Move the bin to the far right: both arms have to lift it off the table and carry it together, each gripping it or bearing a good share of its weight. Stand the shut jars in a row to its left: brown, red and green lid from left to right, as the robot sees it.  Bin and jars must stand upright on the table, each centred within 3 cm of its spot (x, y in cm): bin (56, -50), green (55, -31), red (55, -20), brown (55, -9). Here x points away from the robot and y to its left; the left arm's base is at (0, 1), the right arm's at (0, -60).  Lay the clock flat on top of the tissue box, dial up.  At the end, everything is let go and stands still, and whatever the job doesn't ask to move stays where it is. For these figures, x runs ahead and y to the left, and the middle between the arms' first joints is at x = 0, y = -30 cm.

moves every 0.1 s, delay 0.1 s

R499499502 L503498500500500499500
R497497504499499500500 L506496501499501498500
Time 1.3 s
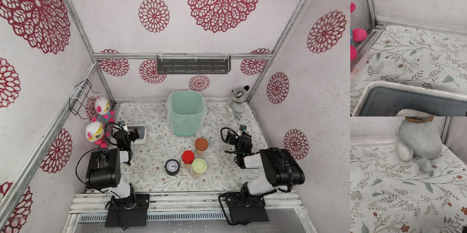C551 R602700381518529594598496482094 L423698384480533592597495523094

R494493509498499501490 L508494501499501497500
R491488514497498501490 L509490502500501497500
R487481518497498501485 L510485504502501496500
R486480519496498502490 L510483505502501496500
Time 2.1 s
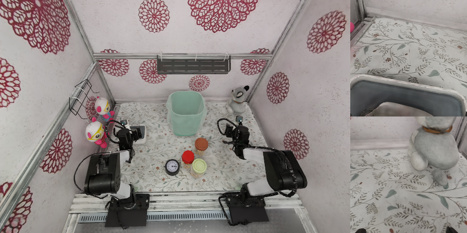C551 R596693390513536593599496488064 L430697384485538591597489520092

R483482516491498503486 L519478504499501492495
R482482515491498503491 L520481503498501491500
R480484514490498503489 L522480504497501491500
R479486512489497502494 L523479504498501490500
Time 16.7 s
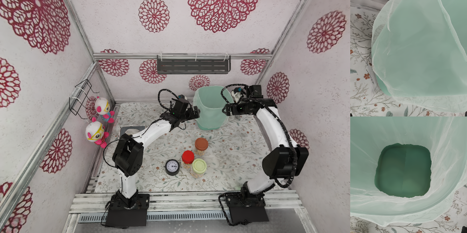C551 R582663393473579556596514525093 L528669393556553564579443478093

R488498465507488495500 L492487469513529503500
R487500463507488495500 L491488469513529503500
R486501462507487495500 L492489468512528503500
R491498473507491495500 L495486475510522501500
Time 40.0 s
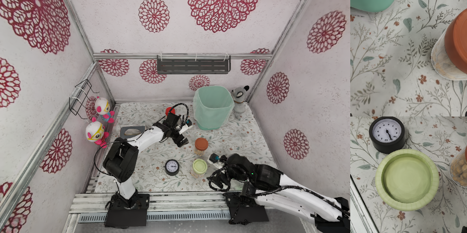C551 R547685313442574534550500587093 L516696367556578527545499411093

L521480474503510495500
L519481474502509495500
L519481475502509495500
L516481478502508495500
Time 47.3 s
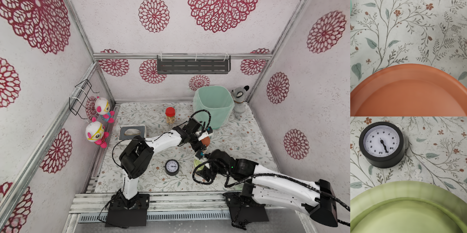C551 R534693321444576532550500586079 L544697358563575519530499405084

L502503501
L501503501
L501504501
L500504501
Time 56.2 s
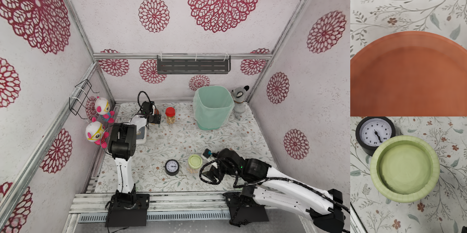C551 R543687318448579534554500584093 L461707415508577564599500487093

L500455471503504499500
L501467469500504500500
L506477464500511500500
L511484460500519501500
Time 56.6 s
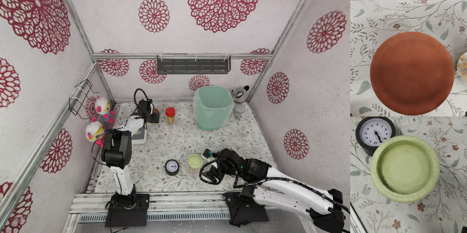C551 R543687318448579534554500584093 L460696408509575566599501486093

L512490465500518500500
L514490466501522500500
L516490464502525500500
L518492458502529500500
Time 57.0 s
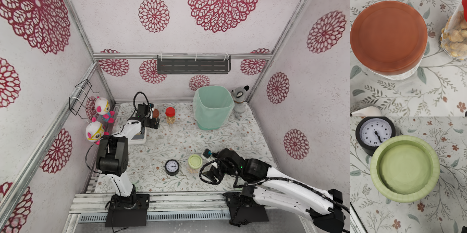C551 R543687318448579534554500584093 L462697397518577561596501471093

L520491456503532500500
L521491456504533499500
L521493455503533499500
L521494454502534499500
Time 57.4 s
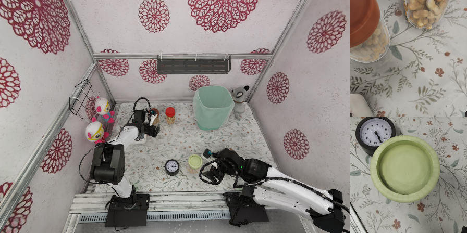C551 R543687318448579534554500584093 L466699385533577554585501448093

L521494454502534499500
L521495452502534499500
L521496450502534498500
L521496449501534498500
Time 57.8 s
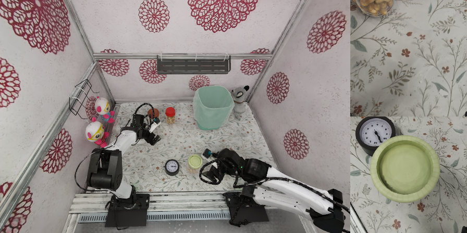C551 R543687318448579534554500584093 L470700373546578543567501426093

L520496449501534497500
L520497448501534497500
L521497446501534497500
L521498444500534497500
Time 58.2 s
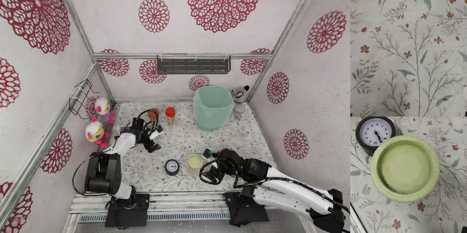C551 R543687318448579534554500584093 L474702361555579528543501410093

L522497443500534497500
L522497444500532496500
L519496449499529496500
L516494455499524495500
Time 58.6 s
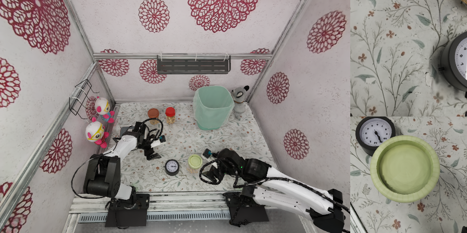C551 R543687318448579534554500584093 L478705348560580511516501401093

L514493462499520495500
L513493466499517495500
L512492470499514495500
L511491474499512495500
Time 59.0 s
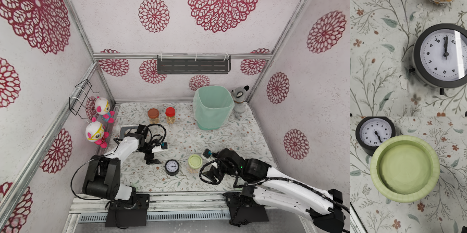C551 R543687318448579534554500584093 L481706340560580501500501400093

L510491476498510495500
L509490477498510495500
L509491477498509495500
L509491476497509495500
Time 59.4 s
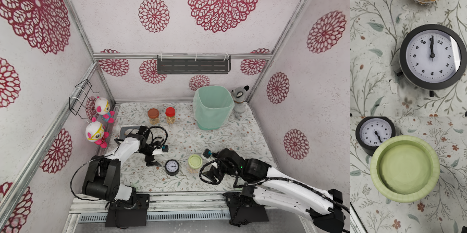C551 R543687318448579534554500584093 L482706337560580497492502400093

L509491478497508494500
L508490482497507494500
L507490484498505494500
L506490485497504495500
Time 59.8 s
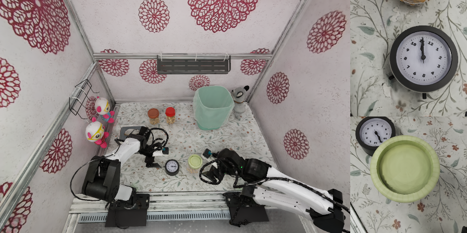C551 R543687318448579534554500584093 L483706335560580494488502401093

L506490485497504495500
L507490486497504495500
L506491488498503495500
L504494492499502496500
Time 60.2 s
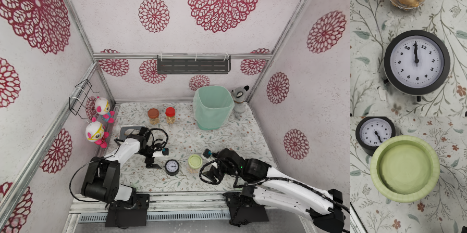C551 R543687318448579534554500584093 L484705333561579492486501401093

L502497496
L501499498
hold
hold
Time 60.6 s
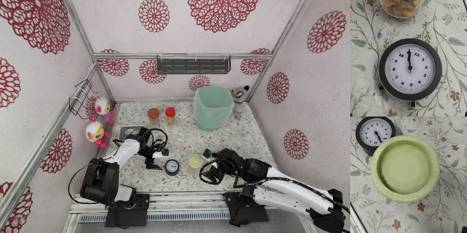C551 R543687318448579534554500584093 L485704331564577490485500401093

hold
R497503502 L501504501
R495505503501500501500 L503508501
R488512508501500502500 L508516500
R481515512503500504500 L512523501500500501500
R476517516504500505500 L513530503
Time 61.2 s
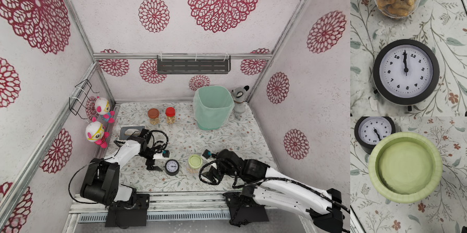C551 R542690319448579533554500584093 L486706329563576489483500402093

R472517519504500506500 L512534507
R470515521504500507500 L511534509502497501500
R469515521505500507500 L511531511503497500500
R471511520505500507500 L516523511504497500500
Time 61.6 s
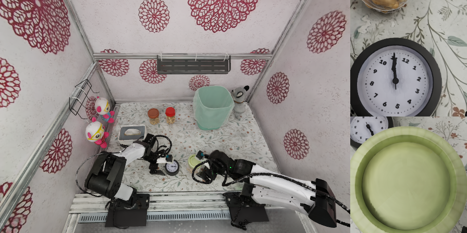C551 R537700322449580532554500584093 L489716327563576486481497402093

R473510519504500506500 L519517508503497501500
R478504516504500506500 L522509508503497501500
R482500513504500506500 L521506507502496502500
R488496509504500505500 L516506507501495502500
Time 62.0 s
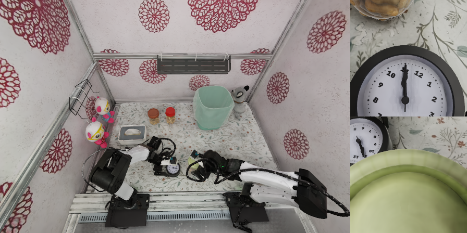C551 R531706326448579533554500584093 L496720327564576486480499402093

R491496507503500504500 L511506508501495502500
R494497505502500503500 L505506509501495503500
R496499504 L502506509501495503500
R497499503501500501460 L500506509501496503500
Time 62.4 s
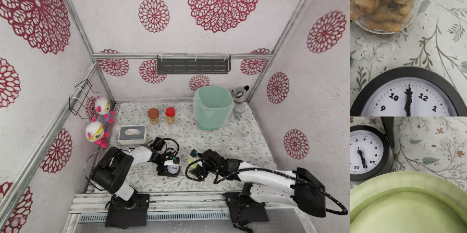C551 R529705327445576535554500584093 L500720326565575486481499402093

R498500503501500501460 L499506509502496503500
R498499502501500501460 L499506508502497503500
R498500502501500501460 L499506508502497503500
R498499502501500500460 L499505506501498503500
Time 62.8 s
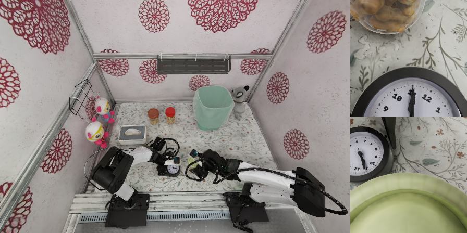C551 R529705327445576535554500584079 L500720327564576487482498402093

R499499502 L499503506502498502460
L500501505502499501460
L501499504502500500460
L500499503502500500460
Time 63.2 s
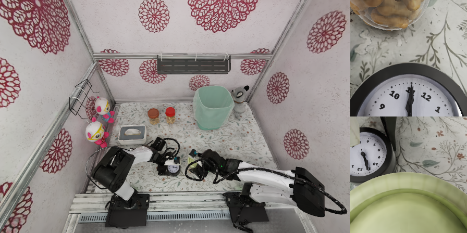C551 R528705327445575535554500584079 L499722328563577488484498401088

L500500503501500500460
R500496500 L500500503
R500492500 L500500502
R500482500 L500496502
R500472500 L500492502
R499465501 L500481502
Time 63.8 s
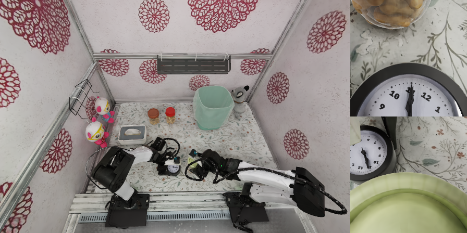C551 R529705327446577534554500584079 L499722328563577489484499401088

R497458502502500504490 L500472500
R493458504503500506490 L501469498
R491461505504500508490 L502471495499501497490
R490466506505500508490 L501478493498501498490
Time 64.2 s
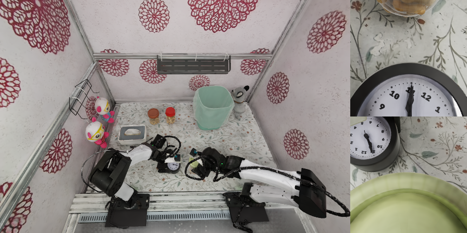C551 R531701326450581532553500585079 L499716330561579492485501401088

R491469506505500508490 L501482492497501498490
R490468506505500509490 L502482493497501497490
R489467507506500510490 L503481495498501497490
R488466508506500510490 L503480495498501496490
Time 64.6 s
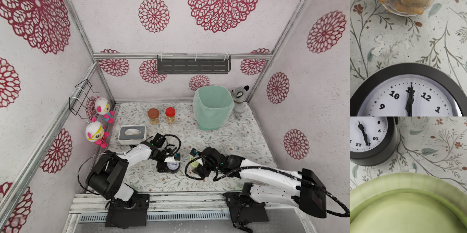C551 R531701325452582531553500585079 L499714330560579491485500401088

R487467508506500510490 L503482495499501496490
R487467508506500510490 L503485495499502496490
R487468508506500510490 L504487495499502496490
R488472507505500510490 L504488496499501496490
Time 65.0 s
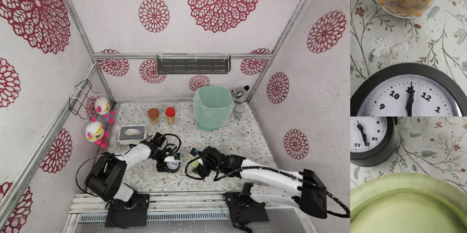C551 R531699326450581532553499585079 L498712329560579491485500401088

R492481505504501507490 L504488496499501496490
R495491504502501504490 L504488497499501496490
R498497503 L504489497499501496490
R498499502 L504492497499501496490
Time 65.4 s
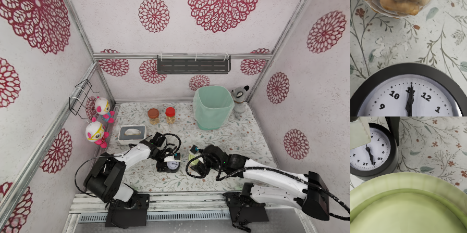C551 R529693327445576534553500585079 L498711329560579491485500401088

R498499502 L503495496498501497490
R498499502 L502497497498501498490
L502499498
hold
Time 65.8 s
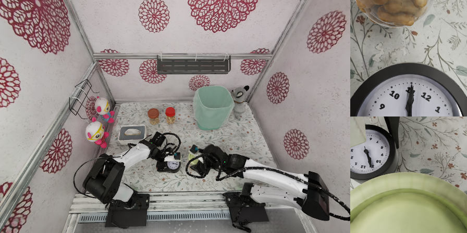C551 R528693327445576535553500585079 L499709329562578490484499401088

hold
hold
hold
R497501505499501500490 L493499507500496500490
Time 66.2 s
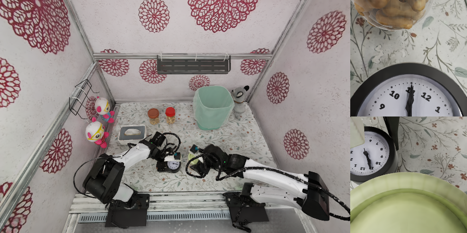C551 R528693327444575535553500585079 L499709328563577489484499401088

R494501511499502499490 L485498512500493500490
R487501523500506500490 L476497520500488500490
R481500532500508500490 L468495525501484500490
R483499528501507501490 L474495519501487500490
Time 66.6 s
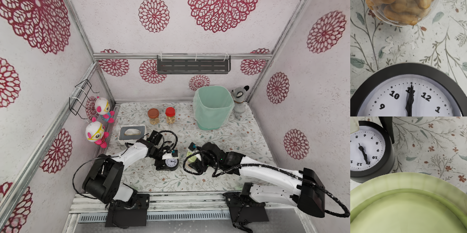C551 R526694331447577536556501583079 L495708333564577494493499400088

R483498531502509501490 L472495518501487500490
R483498533502510501490 L470496519499486501490
R484500533501510500490 L468497520499485501490
R484500538502511500490 L468496522500484501490
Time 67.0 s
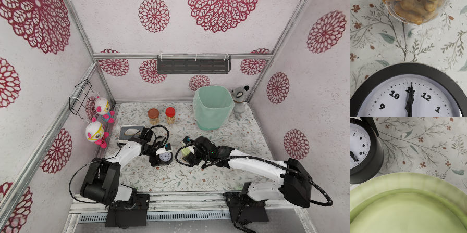C551 R519694341449577539562501578079 L486707340564577505509499400088

R486500539502512500490 L468495522500484501490
R487500539501512500490 L469494522500484501490
R489501541501512500490 L469494523500483501490
R492501542501513499490 L468495523500482501490
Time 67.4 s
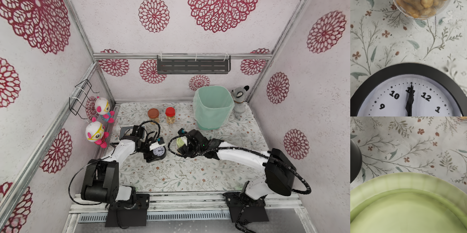C551 R512694352453576545570502571079 L476705347563576516525500403088

R493502541501513499490 L468496522499482502490
R496502543501513499490 L466496525500481502490
R499503543501513498490 L465496527500481502490
R501504540500513497490 L465499525499481503490
